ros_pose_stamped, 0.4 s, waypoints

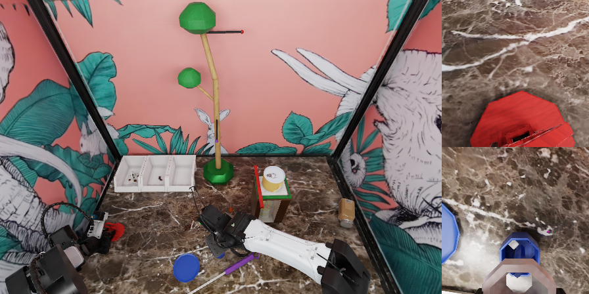R 253 32 111, 27 19 -94, 57 -82 0, 45. L 318 467 34, 73 -12 -67, -17 -99 0, 25. Camera -48 15 882, 70 1 -71, 0 -100 -1
right_pose: {position: {x: 0.2531, y: 0.0317, z: 0.1112}, orientation: {x: -0.941, y: -0.292, z: -0.161, w: 0.051}}
right_gripper: {position: 0.0453}
left_pose: {position: {x: 0.3177, y: 0.4666, z: 0.0337}, orientation: {x: 0.910, y: -0.076, z: 0.406, w: 0.032}}
left_gripper: {position: 0.0252}

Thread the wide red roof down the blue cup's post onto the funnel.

right_pose: {position: {x: 0.2527, y: 0.0331, z: 0.0860}, orientation: {x: -0.941, y: -0.296, z: -0.156, w: 0.050}}
right_gripper: {position: 0.0000}
left_pose: {position: {x: 0.3179, y: 0.4663, z: 0.0337}, orientation: {x: 0.910, y: -0.077, z: 0.406, w: 0.032}}
left_gripper: {position: 0.0001}
